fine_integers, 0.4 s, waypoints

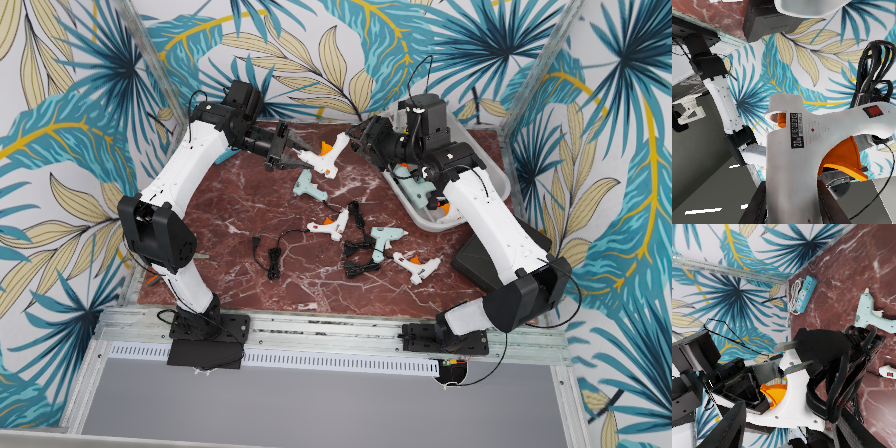R 340 -48 364, 49 75 -43, -4 -48 -88, 58. L 301 49 345, -15 -95 -27, 91 -24 34, 29. Camera -188 -31 951, 48 2 -88, 5 -100 0
33991,-4849,36355,-20234,3580,-5109,5790,30148,4886,34470,16880,9751,-9352,2912

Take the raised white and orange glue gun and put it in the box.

35919,-1548,33600,-22445,3667,-4587,5880,30070,4870,34491,16976,9739,-9268,0
